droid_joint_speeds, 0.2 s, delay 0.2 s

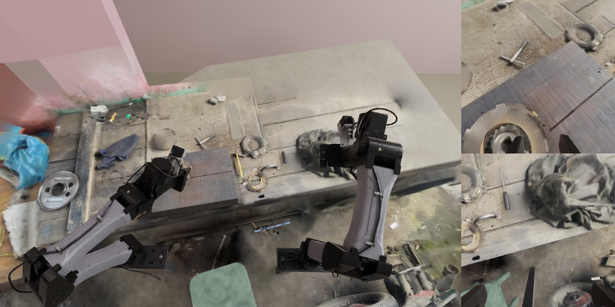R joints -14 76 98 -85 -4 -11, 270 -362 299, 44 -2 -90, -4 -100 0, 92. L joints -37 59 45 -25 -8 -8, 276 136 191, 70 -35 -62, -44 -90 1, 32. Camera -95 -46 976, 48 2 -87, 2 -100 -1

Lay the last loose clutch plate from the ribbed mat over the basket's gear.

[0.00, 0.00, 0.00, 0.00, 0.00, 0.00, 0.00, -0.06, -0.31, 0.15, -0.46, -0.06, -0.04, 0.47]
